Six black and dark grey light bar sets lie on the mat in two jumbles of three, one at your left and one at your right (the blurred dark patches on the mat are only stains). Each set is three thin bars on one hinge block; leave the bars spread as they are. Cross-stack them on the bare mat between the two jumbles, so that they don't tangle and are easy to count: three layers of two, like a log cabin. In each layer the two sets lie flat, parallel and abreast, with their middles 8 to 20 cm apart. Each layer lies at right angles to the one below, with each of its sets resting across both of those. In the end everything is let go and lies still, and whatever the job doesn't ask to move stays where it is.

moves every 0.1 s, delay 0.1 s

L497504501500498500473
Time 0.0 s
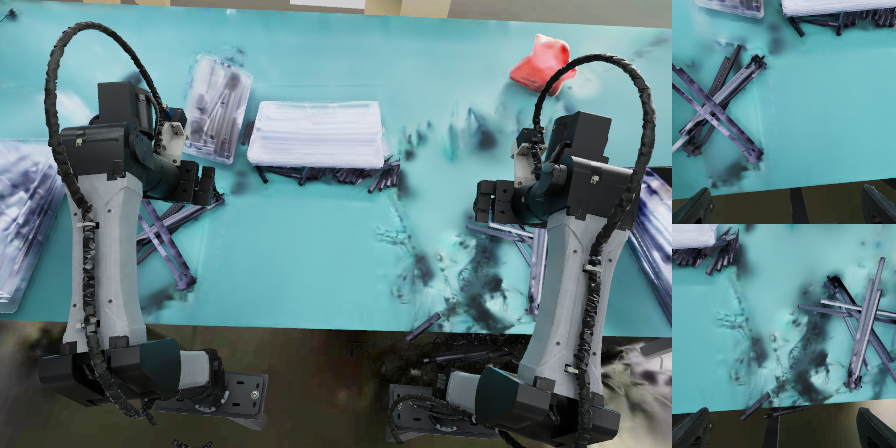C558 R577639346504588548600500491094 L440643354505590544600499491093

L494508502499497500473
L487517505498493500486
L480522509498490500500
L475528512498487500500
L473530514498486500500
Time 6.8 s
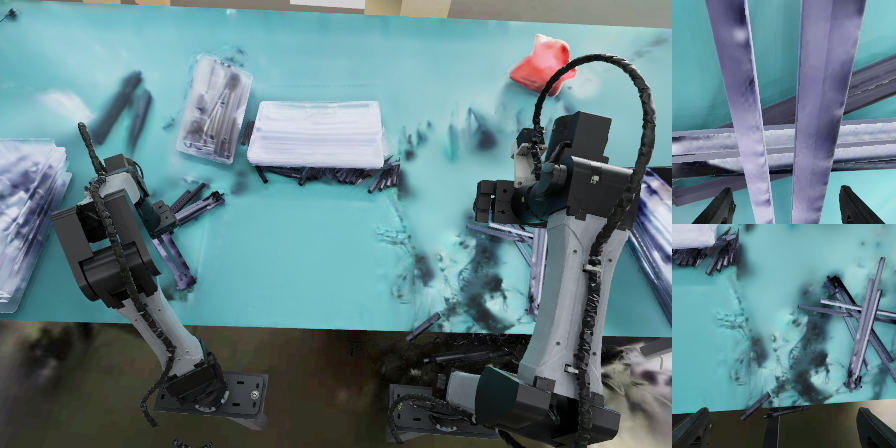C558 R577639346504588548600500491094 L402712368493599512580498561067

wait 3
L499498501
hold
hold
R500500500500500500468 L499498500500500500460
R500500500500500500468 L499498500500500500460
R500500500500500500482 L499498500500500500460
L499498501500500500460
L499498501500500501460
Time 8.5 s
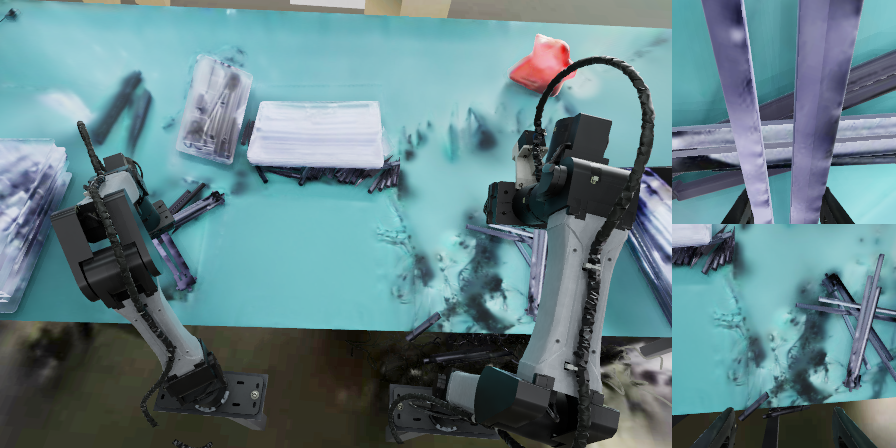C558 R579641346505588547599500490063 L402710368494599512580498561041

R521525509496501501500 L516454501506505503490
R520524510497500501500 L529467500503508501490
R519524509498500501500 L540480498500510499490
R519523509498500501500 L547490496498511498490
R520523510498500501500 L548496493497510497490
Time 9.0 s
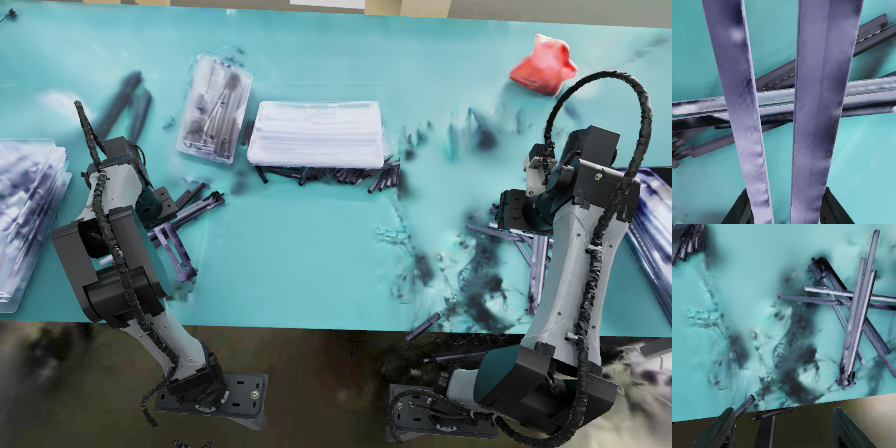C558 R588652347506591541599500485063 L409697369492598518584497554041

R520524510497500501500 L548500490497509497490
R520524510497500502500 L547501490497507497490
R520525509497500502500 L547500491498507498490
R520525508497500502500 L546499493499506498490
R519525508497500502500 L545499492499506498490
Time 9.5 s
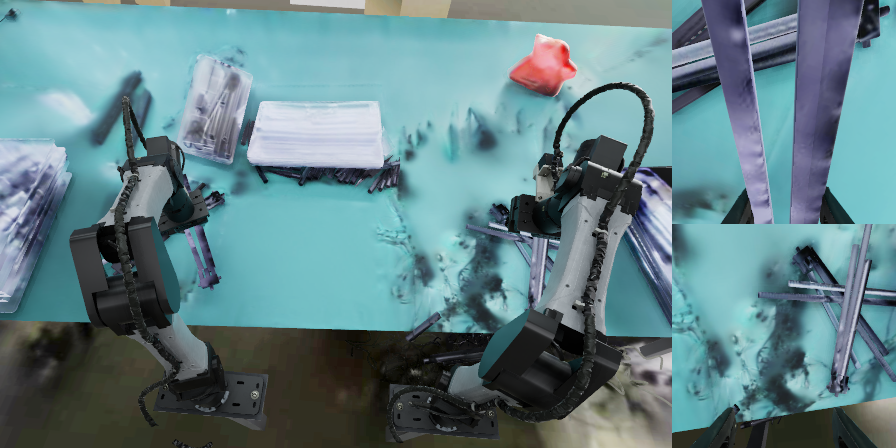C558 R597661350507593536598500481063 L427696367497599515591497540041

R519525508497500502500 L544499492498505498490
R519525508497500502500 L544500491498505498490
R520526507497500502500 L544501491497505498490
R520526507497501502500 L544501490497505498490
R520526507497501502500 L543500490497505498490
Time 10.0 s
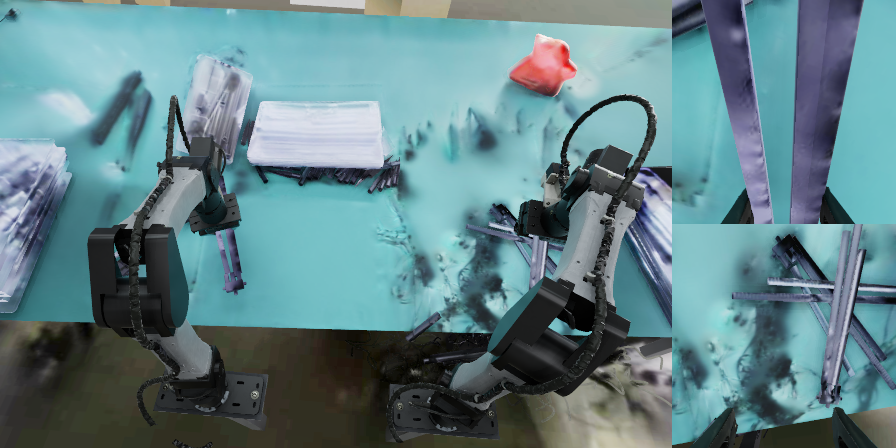C558 R606671353506595531598501479063 L445696365500599514596496529041

R519527507496501502500 L543501490497505498490
R520527506496501502500 L543501491497505498490
R521526506496501502500 L543502492497505498490
R522524506497501502500 L543504493497505498490
R523522507497501501500 L543506495497505498490
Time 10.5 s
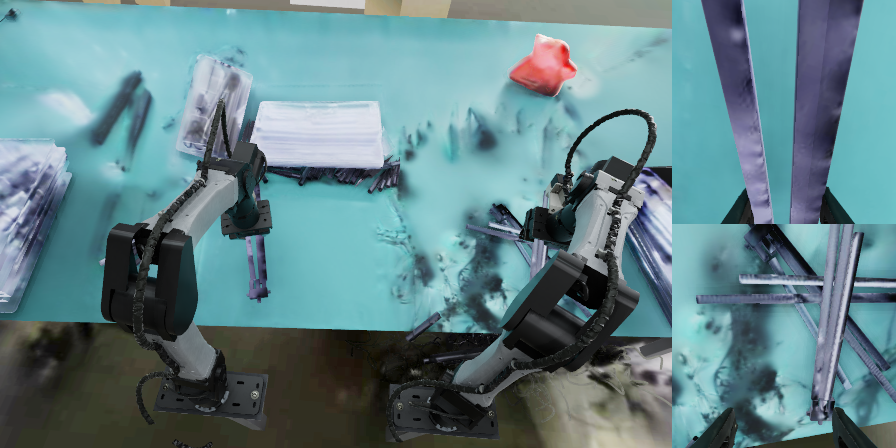C558 R614682354504597525597503475063 L462696362503599510598496517041

R524520509497501501500 L543509496497505499490
R524519510497501500500 L543512496497504499490
R523519508497501500500 L541513497497504499490
R517513504 L528510499
R515511503498501500500 L524510501499502499490
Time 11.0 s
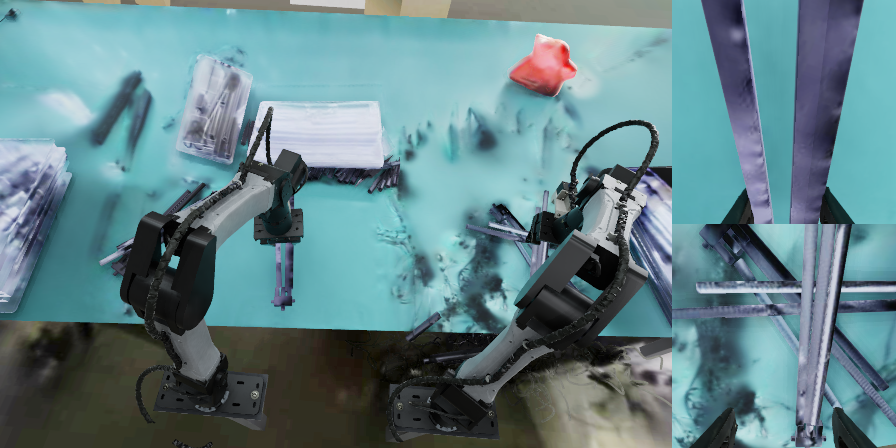C558 R622692357502598521596504473063 L479699358504600506600495506041

R514509503 L522509502499502499490
R515510504498501500500 L523510502499502499490
R512510502 L520510501499502499490
R510508501 L517509501500501499490
R508506500498500500500 L513508501500501499490
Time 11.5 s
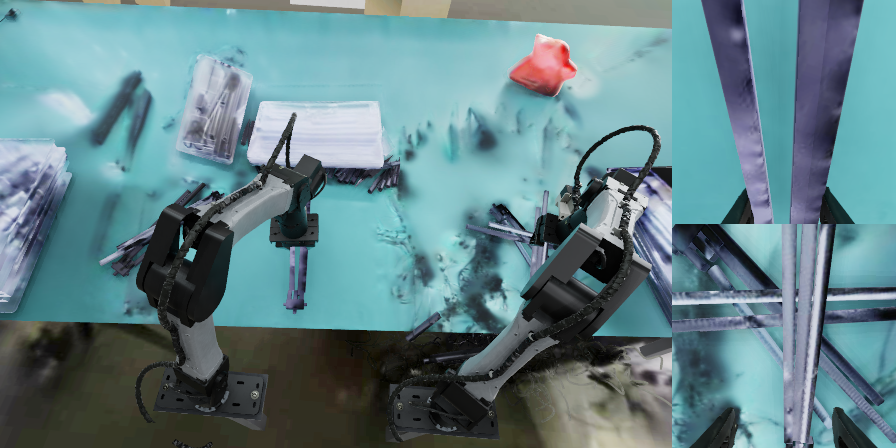C558 R626696358502598520596504471063 L486702358505600503600495501041

R508505500 L513508502
R509505501498500500500 L513508502500501499490
R508506500 L512508502
R508505500497500501500 L512508502500501499490
R507505499497500501500 L511508501
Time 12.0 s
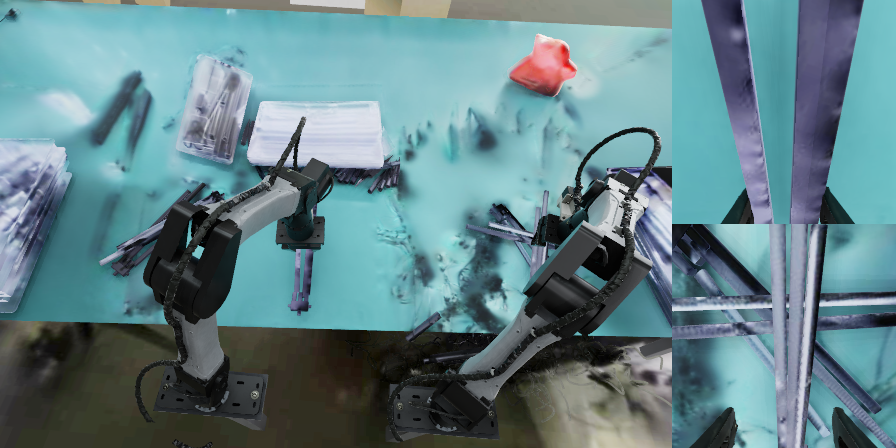C558 R628698359503598519595503470063 L489704358505600503600495499041

R505504498 L510506501
R502503496 L507504501
R501502496 L506503501
R501502496 L505504501
R501502496 L505503501
R501502496 L505503501
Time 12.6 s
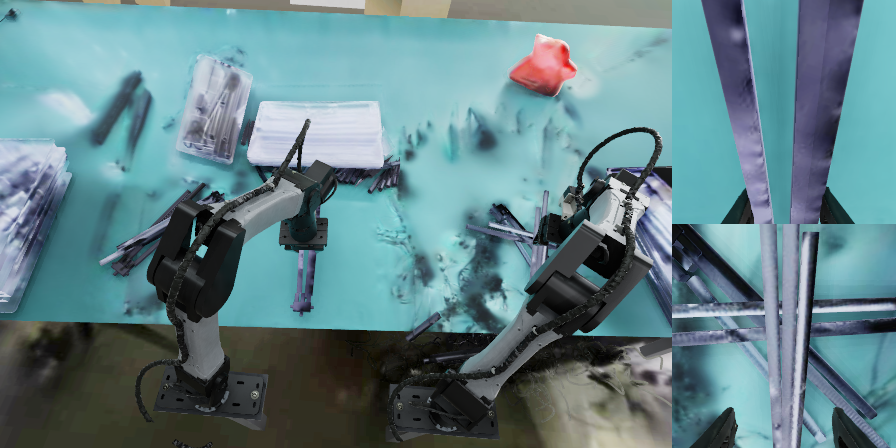C558 R630699360503598519595503470063 L490705358505600503600495497041

R501502495 L504503501
R500501496 L502502501
R499501497
hold
hold
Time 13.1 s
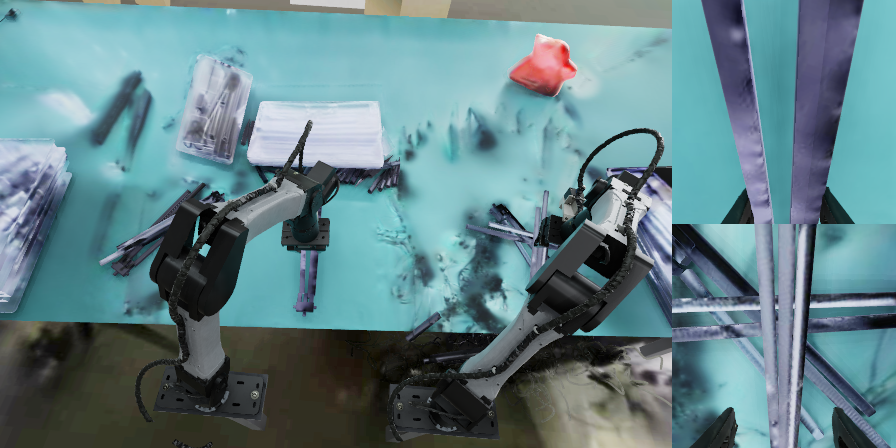C558 R630699359502598517595503470063 L491706358506600503600494498041

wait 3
R500507501499500500500 L500505499499501500490
R500515501498501501500 L500510499498501500490
R499521501496501501500 L500514499497501499490
R499522501496501501500 L499515498497501499490
R500519502 L499514497498501498490
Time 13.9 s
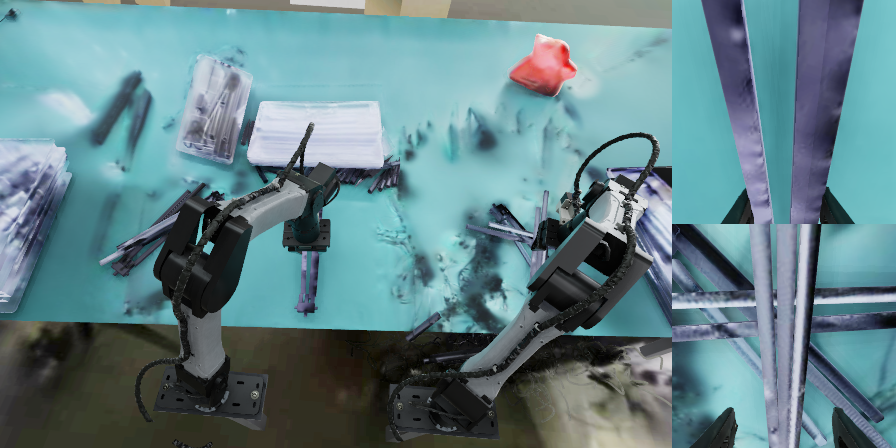C558 R630704358500599514595504470063 L492708358506600502600494499041

R501513502499501500500 L497511497
R500511502 L496512495
R499511502499501500500 L495512495497501500490
R499512501 L494513494497501500490
R498514501498501500500 L494513494496501501490
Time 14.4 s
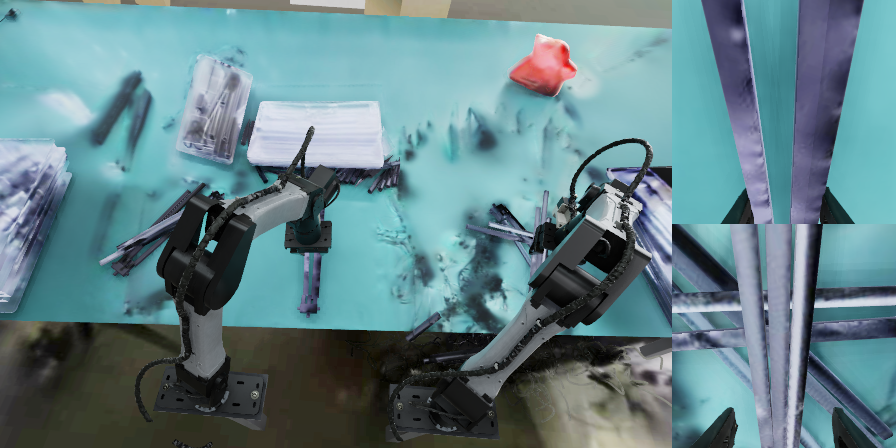C558 R631708358500599512595504470063 L493711359509600502600491499041

R498513501 L494512494497501501490
R497512501498501501500 L494511494497501501490
R497508501 L494508495
R496506501 L494507494
R497503502 L494507494497501501490
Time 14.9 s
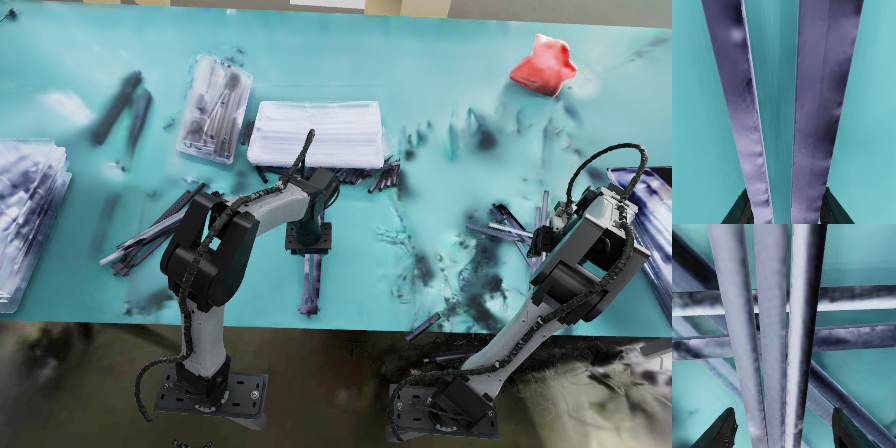C558 R631712358499600509595504470063 L493713359509600501600491499041

R497501502 L494506494497502501490
R497501502 L494506494498502501490
R497501502 L494505494
R498501501 L496503495
hold
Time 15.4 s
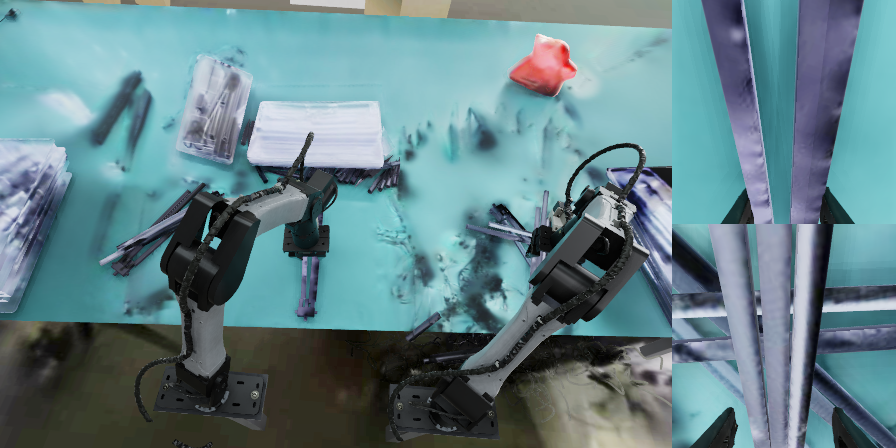C558 R631712358499600509595504469063 L492715357508600498600492498041

hold
hold
hold
R499501499
hold
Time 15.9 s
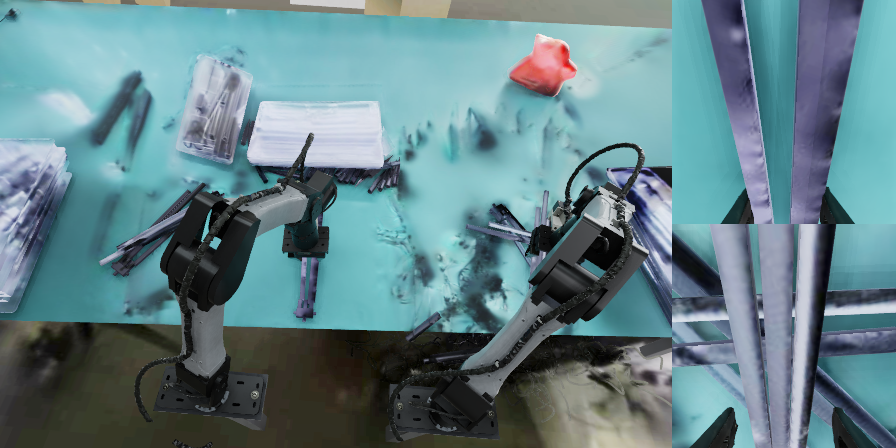C558 R630712359499600509595504469063 L491715357508600498600492497041

hold
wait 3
R500500499500500500460 L500499501500499500524
R500500499500500500460 L500499500500499500524
R500500499500500500460 L500499500500499500522
R500500500500500500466
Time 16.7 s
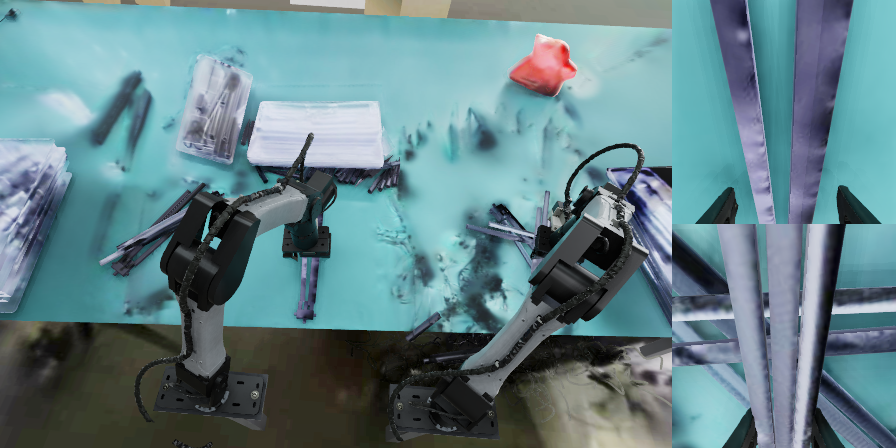C558 R630712359499600509595504469036 L491715357508600498600492497064

R500500500500500500466
R500500500500500500466
R500495500501500499490 L500494501
R500490500 L501490501502500499500
R500476500503500497490 L501479502503500498500
R500463500505500496490 L501470502505500497500
R492453500506499496490 L497465501504501498500
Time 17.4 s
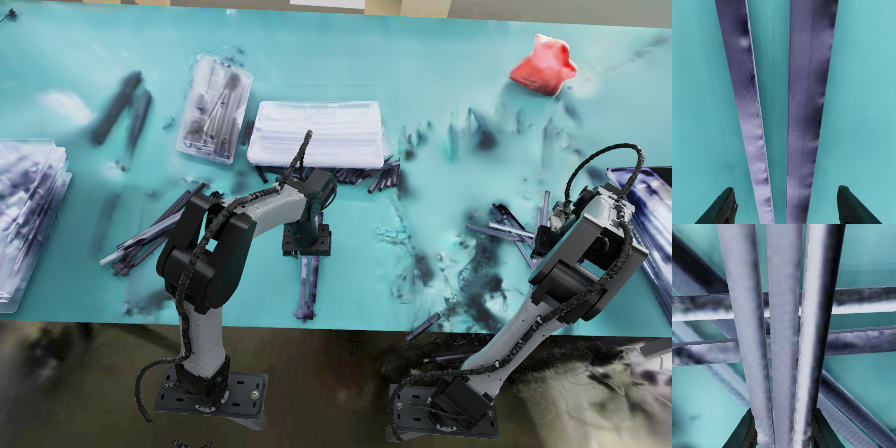C558 R630712358499600509595504469036 L492712358509600501600491497064

R485446501506498495490 L495463502504502498500
R472455500504497496490 L485470504502505501500
R462467499502496498490 L477476505500510504500
R456480497500497500490 L469486505498513506500
R456485497499498500490 L466491506498515506500
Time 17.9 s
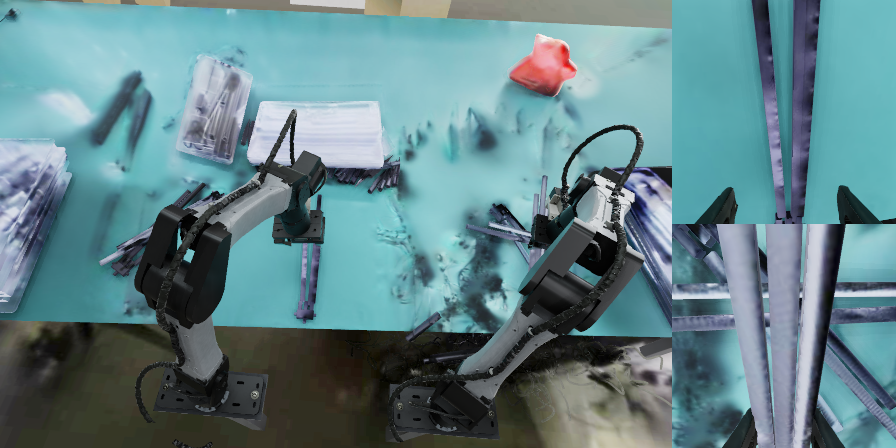C558 R622700359502599513596501473036 L487700360512599506599489495064

R459486497500499499490 L464496505498516507500
R460485498501499498490 L464498507499516507500
R461484499502499498490 L464498508499516507500
R462484501503499498490 L464499510500516507500
R462485502503500498490 L464500510500516507500
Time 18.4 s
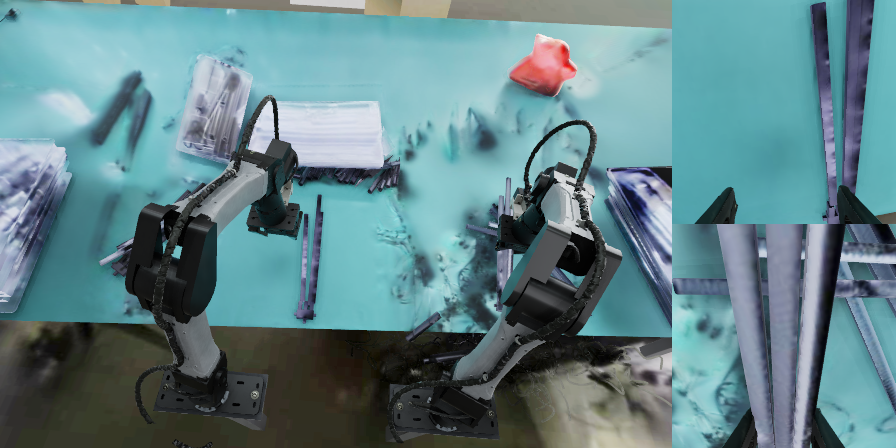C558 R603699358499600508598503478036 L473698364507600504598494482064

R462486502503500498490 L464502510499516507500
R462487502503500498490 L465502510499516507500
R462487502503500498490 L464503511499516507500
R462487502504500498490 L464506510498516508500
R461487502504500498490 L464507510498516508500
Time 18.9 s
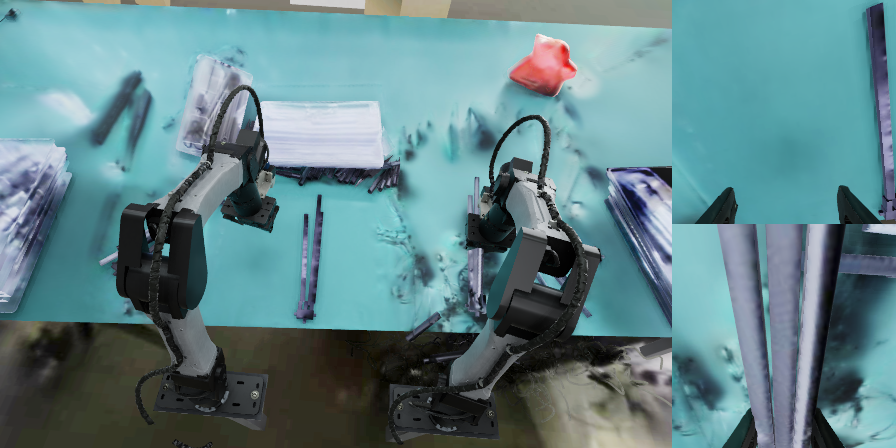C558 R585699358499600506599502483036 L459696368502600506595500469064

R461487502504500498490 L464507510498516507500
R462487503503500498490 L464506511498516507500
R462488502503501499490 L464506512498516507500
R462489501503501499490 L465506512499516507500
R462490499502501499490 L465507512499516506500
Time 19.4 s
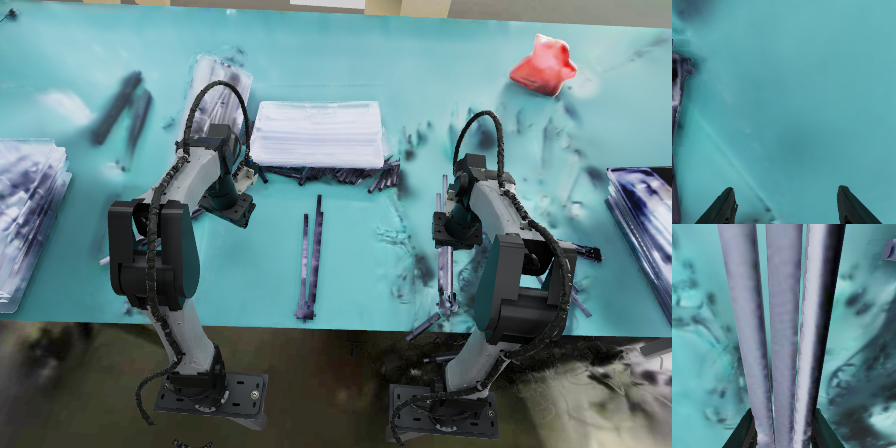C558 R567699359499600505599502488036 L445696372496600507590506456064

R461490499502501499490 L465507512499516506500
R461491499502501499490 L464507515500515506500
R462493499501501499490 L464507516500516506500
R462496499501501499490 L464507517501516506500
R462499501501501499490 L464507517501516506500
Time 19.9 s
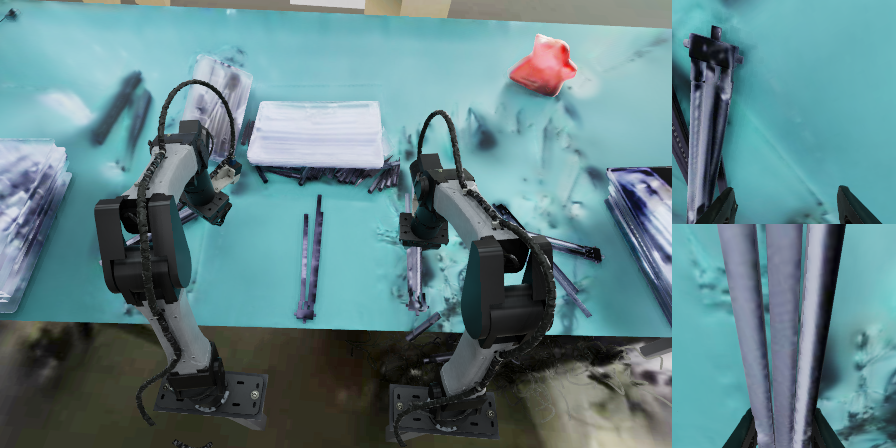C558 R550699358499600505600501492036 L431697375492599508582511444064

R462502503500501499490 L465508517501515506500
R463504505501501500490 L466508517501515505500
R475501507 L476508514501512504500
R479500508502501500490 L479508513501512504500
R480501509 L481508513501512504500
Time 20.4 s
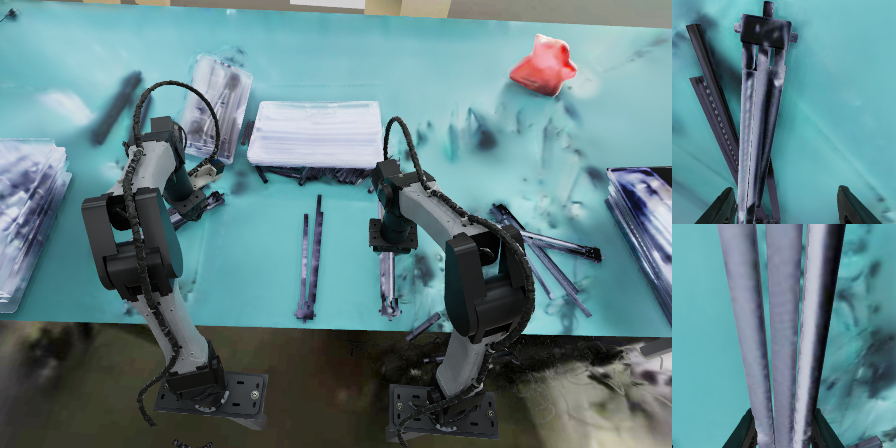C558 R536702356500600501600501495036 L418697379488599512574517435064

R479502510 L481509513501511503500
R481501508503500500490 L483509512500509503500
R485500510503500500490 L486509511500508502500
R488499511504500501490 L489508511500507502500
R489499511504500501490 L490508510501507502500
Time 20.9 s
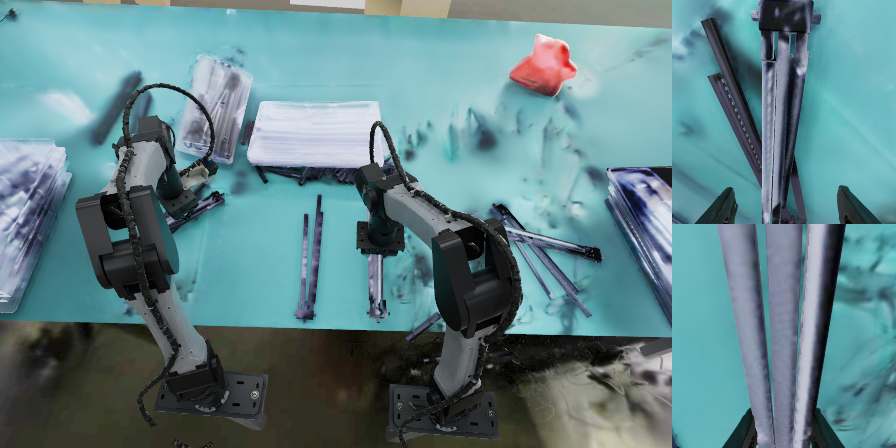C558 R530705356500600500600500495036 L412698381487598515567520429064

R489499510503500501490 L490509510501506502500
R489499509 L491509510500506501500
R489500509 L492510509500505501500
R488499509503500501490 L492510508500505501500
R490497509504500501490 L494509508500504501500
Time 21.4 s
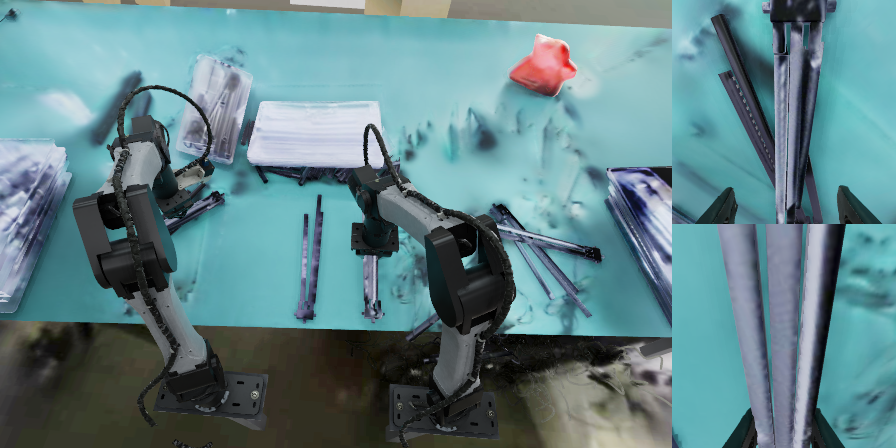C558 R527707356500600500600500495036 L409698383486598517563522426064

R493495510504500501490 L496509507500504500500
R495494510503500501490 L498509506499503500500
R496494509503500500490 L498509506
R496494509503500500490 L499509506
R497494508 L499509506
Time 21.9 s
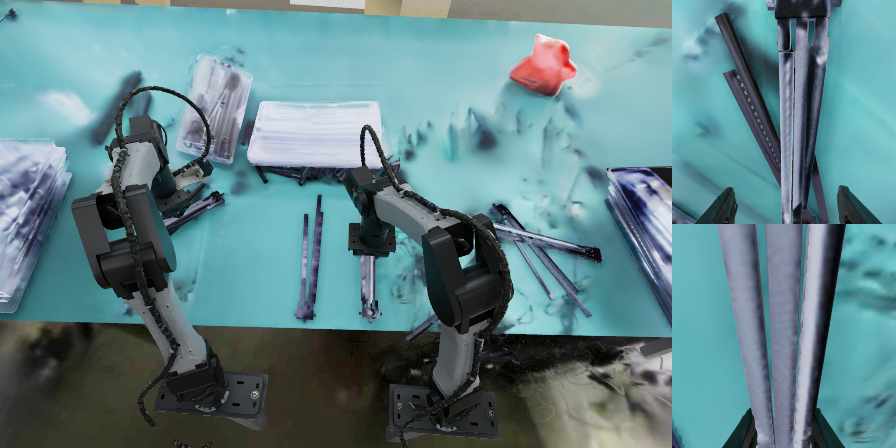C558 R526708357500600501600500496036 L408698383485597517562523425064

R498495507 L499508505
R499497504 L500504504
L500500503
L500498502
hold
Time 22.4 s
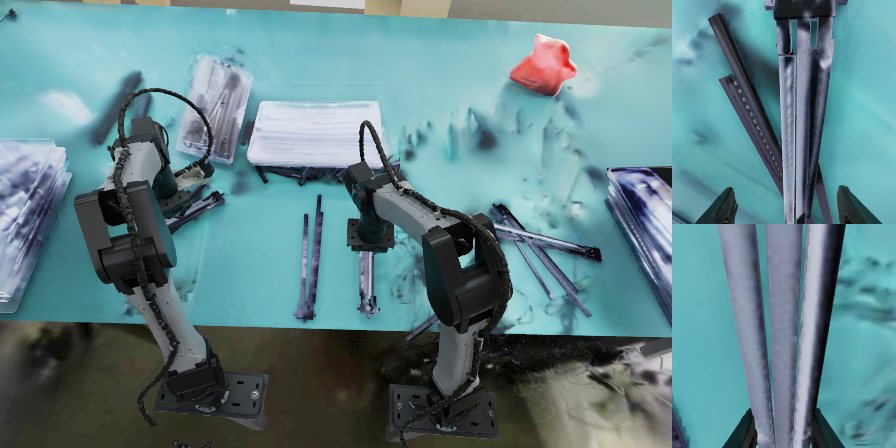C558 R525706359500600503600500496036 L408701384486598516561522424064

hold
hold
R500505499 L502508500499500499495
R500511499498500500490 L502516500497500498495
R501516498 L503524501495500497500
R500518498497500500490 L504527500494499496500
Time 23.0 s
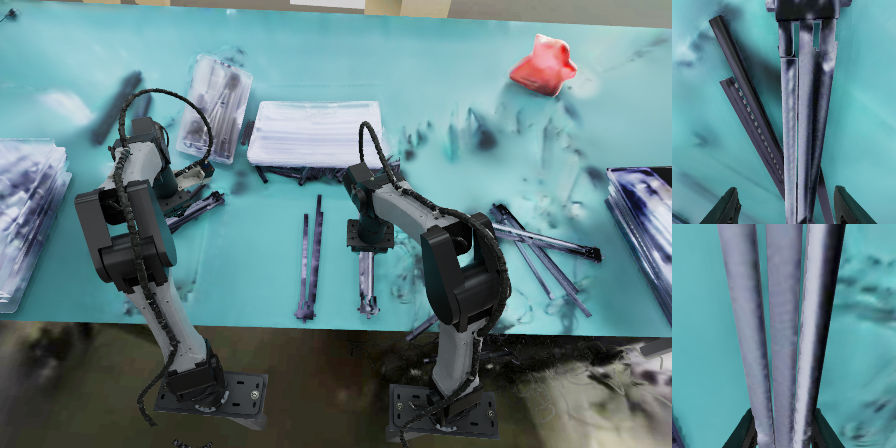C558 R525707359500600502600500496036 L408702385486598516561521423060

R500516499 L504523500495499497500
R501513498 L504514500497499498500
R501512497 L504510501
R501511497498500501490 L504509502499499498500
R502512496 L503511501
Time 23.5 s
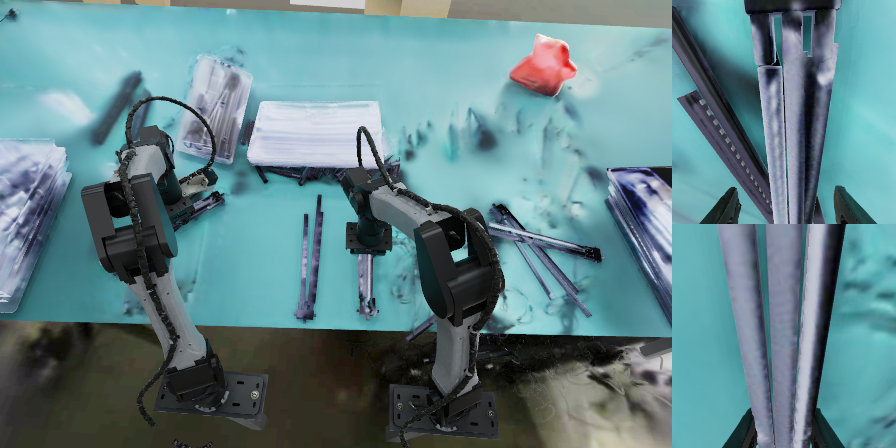C558 R525711359501600501600499496036 L408710385488599510561515422060

R502512496 L504512500497499498500
R501510497 L504510499497499498500
R501509496 L504509499498499498500
R502510496498500501490 L503508497498499498500
R502509496 L504507497
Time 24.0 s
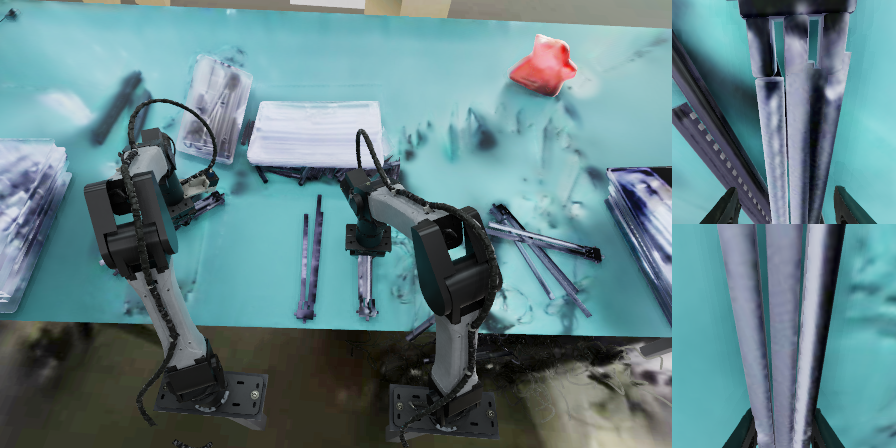C558 R525713359501600500600499496036 L408713385490599509561513422060

R502508496 L504507497
R501507496 L504506497
R501505496 L504505497
R501505496 L504505497
R501505496 L503505497
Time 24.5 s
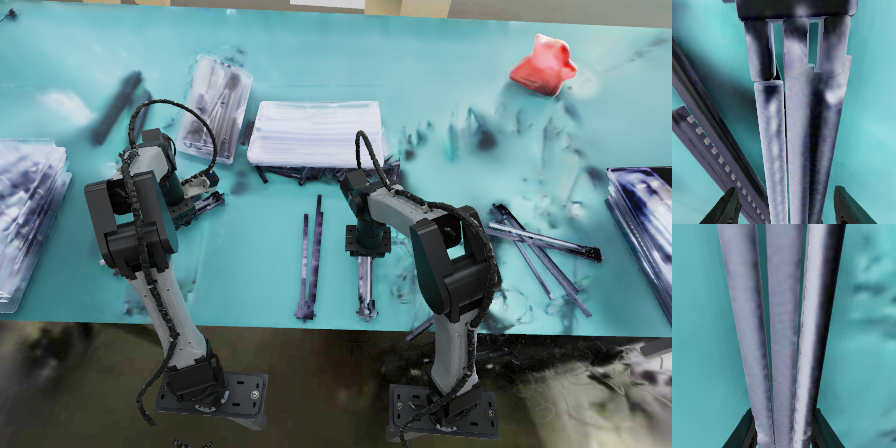C558 R525714359501600500600499496036 L408713386490599509561513422060

R500503497 L502504497
R500502498 L502502497
R500501499 L502501497
L502501497
L501501497
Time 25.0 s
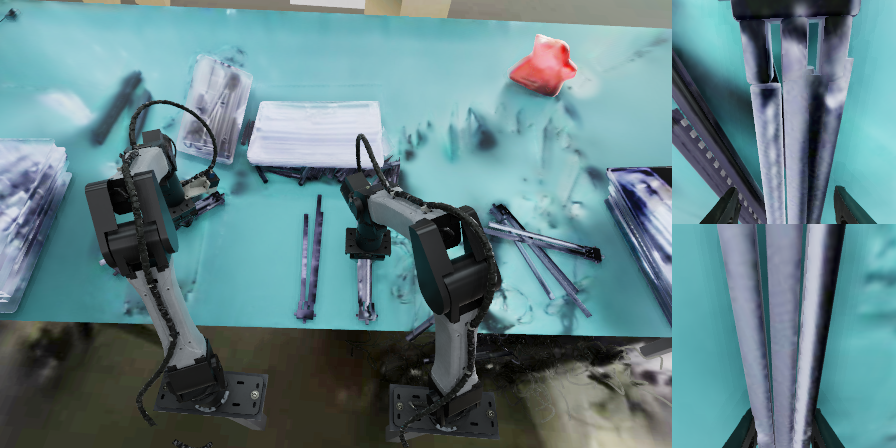C558 R525716358500600498600500496036 L409714385491599508562512422060

L501501498
L501500498
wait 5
R500499501500500500525 L500499500500500501460
R500499501500500500525 L500499500500500501460
R500499500500500500523 L500499500500500501460
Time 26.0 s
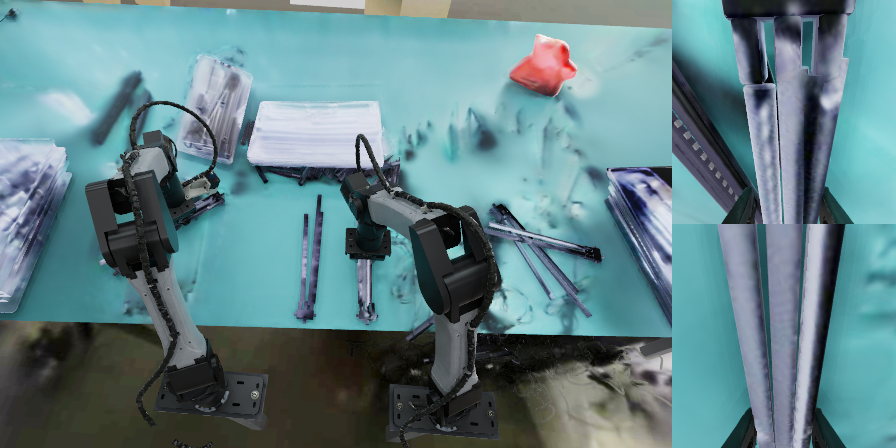C558 R525716358500600498600500496048 L409714385491599507562512422037

L499499501500500501466
L499499501500500501466
L499499501500500501466
R500494500 L499494501501500501490
R500489501501500500500 L498489501502500501490
R500476501503500501500 L498476502504500502490
R499463502506500503500 L498462502506499503490
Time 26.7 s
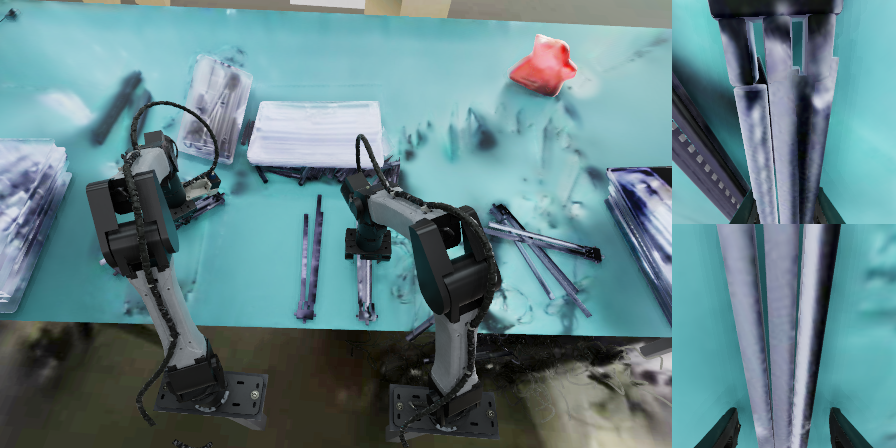C558 R525715357501600497600499496059 L409714385491599507562511422034

R504452504507498503500 L503450502507501503490
R508446506508495503500 L507443503508502503490
R521456507505490502500 L519450503506505502490
R532469505502485500500 L528460503504507501490
R539481504500483499500 L537473501502508500490
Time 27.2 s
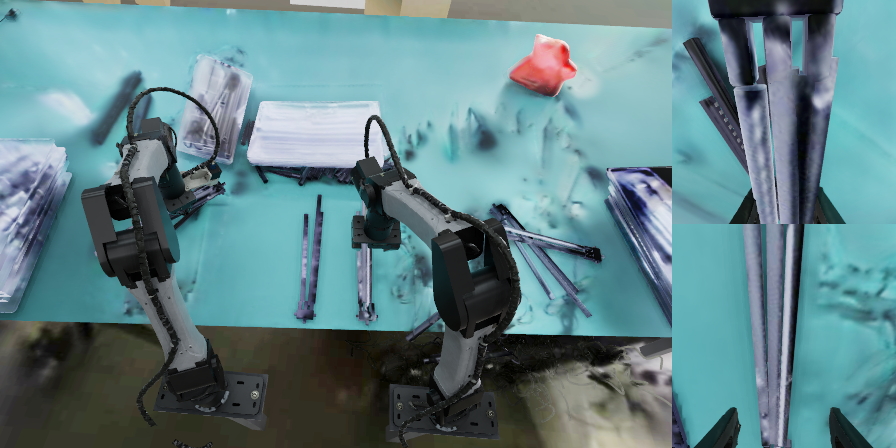C558 R529702359498600504600502501059 L413702385490599512559516421034

R540487504500481499500 L540480500501508500490
R539488505501480500500 L539484500501507499490
R538489506501479500500 L539487498501506499490
R539490505501479500500 L539489496501506499490
R538491505501479500500 L540489496501506499490
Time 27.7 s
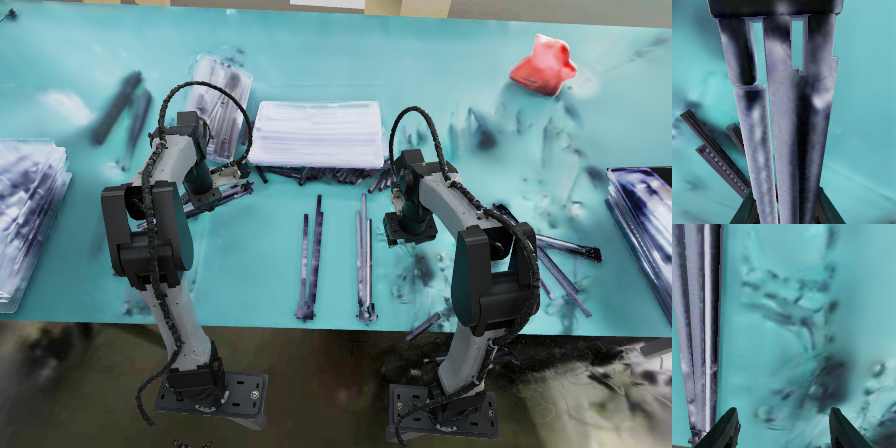C558 R547700361499600502598500518059 L430699385492599512548514414034

R537491506502479500500 L540488497501506499490
R537491507502479501500 L539487499501505499490
R536491508502479501500 L539488498501505499490
R537491509502479500500 L539488498501505499490
R536494509501479500500 L539488500502505499490
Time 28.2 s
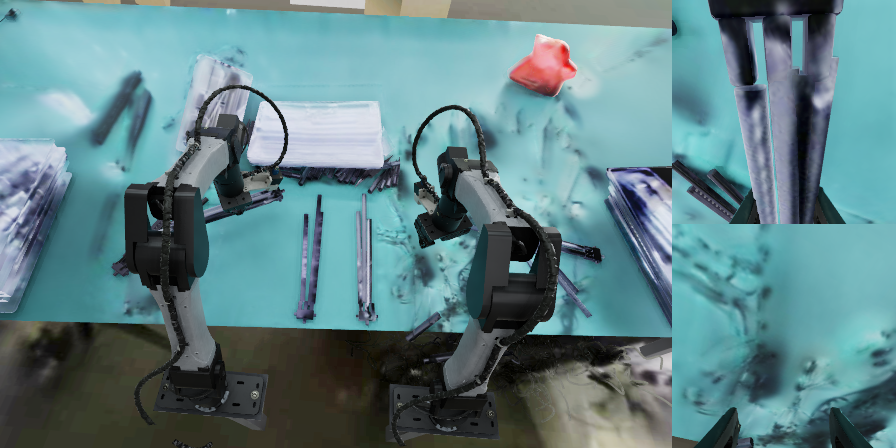C558 R565699363500600502593499537059 L448699383494599510539512409034

R536497508500479500500 L539487501502505499490
R537501507499479500500 L539487502502505499490
R537501506498480500500 L539487504501506499490
R537500506499480500500 L539490504501506499490
R537500507499480500500 L539495503499506499490
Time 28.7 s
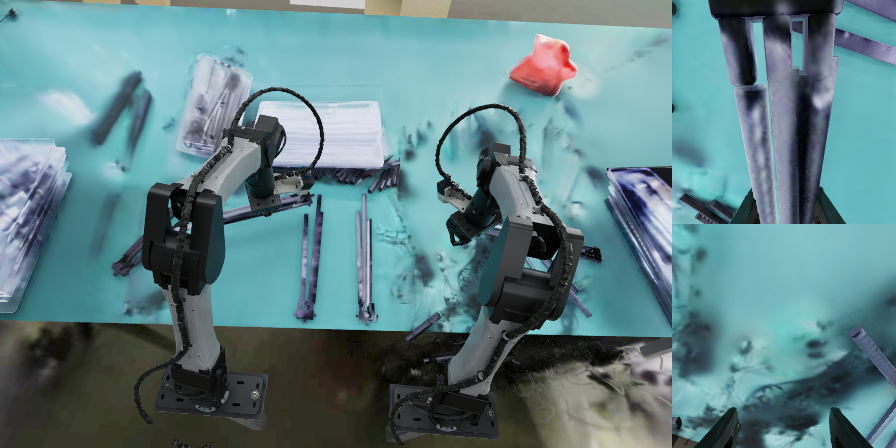C558 R582698365501600503583498555059 L465697382496599511529512405034

R537500506499479500500 L539499501498505499490
R537501506498479500500 L539500501498505499490
R536501505498480500500 L540498501498505499490
R536501505498480501500 L540497501498506499490
R536501504498480501500 L541499501498506499490
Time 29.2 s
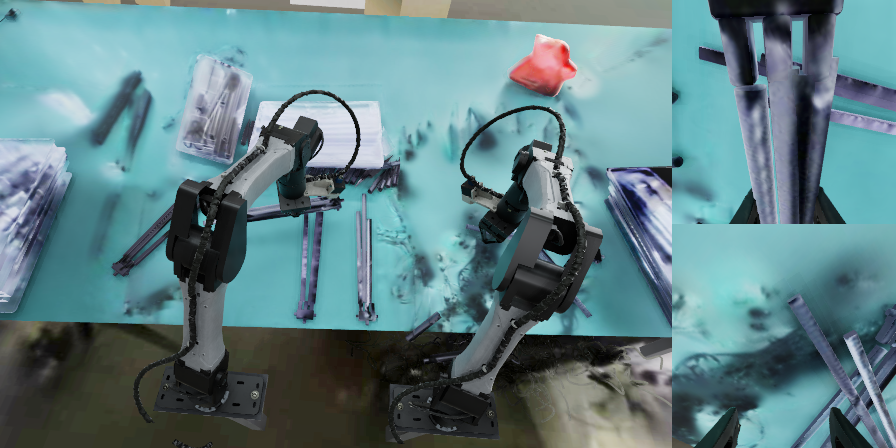C558 R600697368502600504571496571059 L482697382497599510519511402034

R537502504498480501500 L540501500498506499490
R536503503498480501500 L540503499497506499490
R535504503498480501500 L540504499497506499490
R534504504498480501500 L540505500497506499490
R532505504497481502500 L538506499497506499490
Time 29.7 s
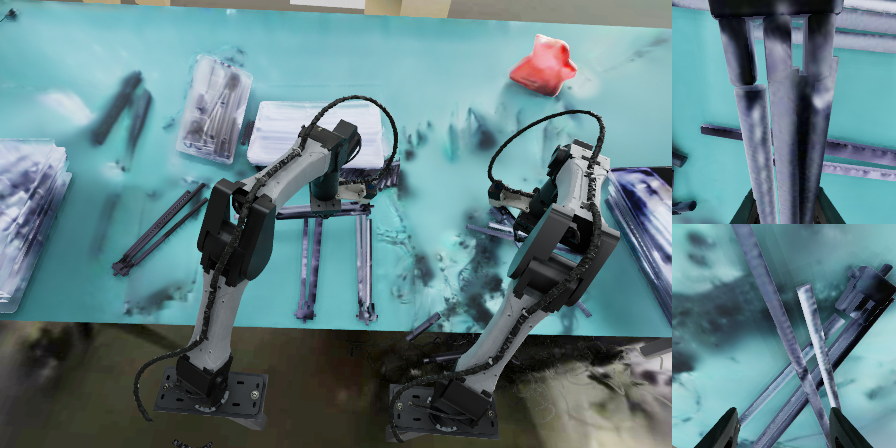C558 R618698370503600505555494583059 L500698381499600509508509401034

R520504501497485502500 L525504499497503499490
R515505499497486503500 L520505498497503499490
R511505497496487503500 L518505498497503499490
R513505501497488503500 L518506501498503499490
R510506499498490503500 L515505501498503499490
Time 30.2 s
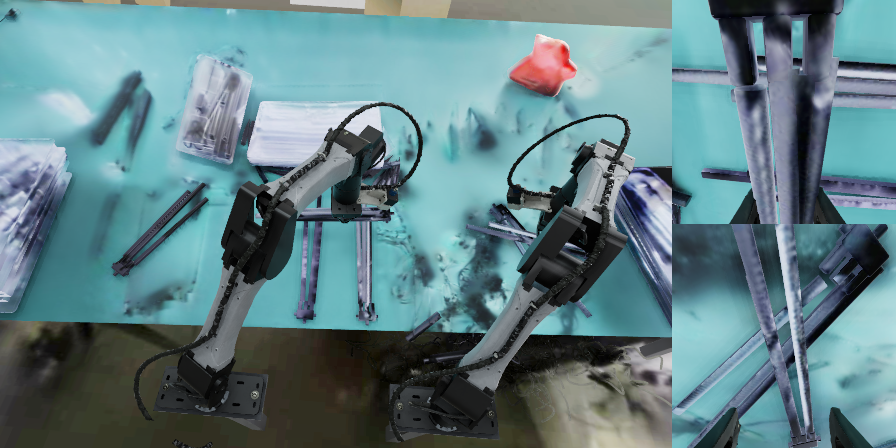C558 R629698372504600505540493591059 L511701381500600507502507400034

R507507497497491503500 L514505499498503500490
R504506497497492503500 L512504499498503500490
R503505500498493503500 L510504500
R503506499498494503500 L508504500499502499490
R502506497498494504500 L507504500
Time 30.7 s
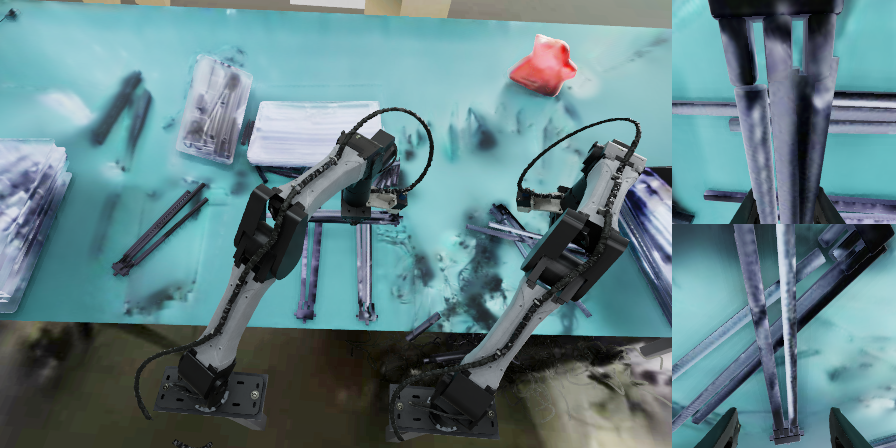C558 R634699373504600506532493595059 L516703380500600506498506400034

R502506498498495504500 L508504501499502499490
R502506498498495503500 L509504502
R499506498498496503500 L508503502
R496506497498497504500 L504502500
R495505498498498504500
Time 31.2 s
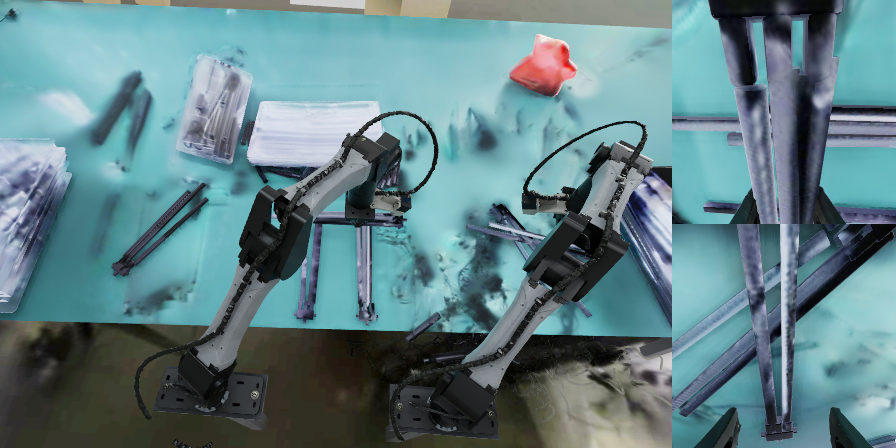C558 R637699373504600506527493596059 L518705380500600506497506400034

R495505498498499504500
R495506498498500503500
R494506498498500503500
R495505498498500503500
R496505498498500503500
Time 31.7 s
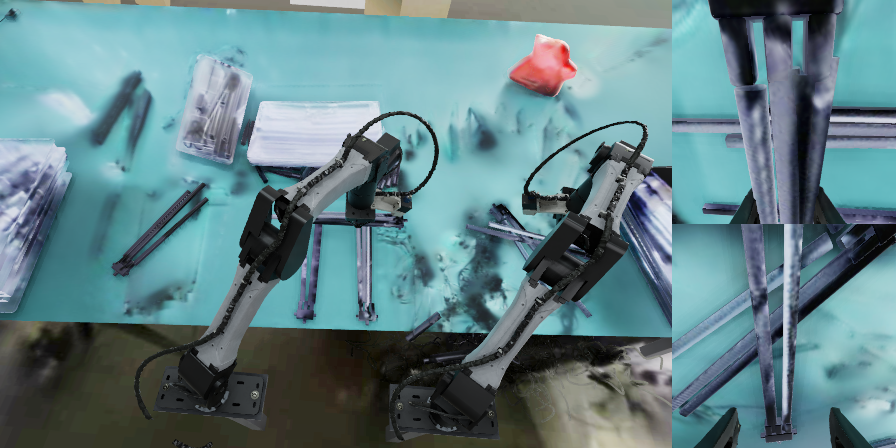C558 R637699372503600505526494596059 L518705380500600506497506400034

R497503499
hold
R500497501
R501496501
R501497501
